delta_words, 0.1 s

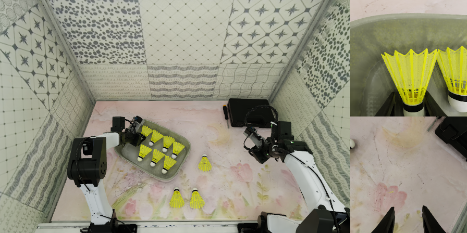R 351 731 403, -15 87 47, 81 -16 56, 37. L -187 855 559, 48 72 51, 82 -15 -56, 37. Camera 878, 0 77 64, 100 0 0

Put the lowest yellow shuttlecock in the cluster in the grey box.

R right 0 tipaway 0 L left 2 up 51 near 5 tipaway 1 tipleft 1 open 1
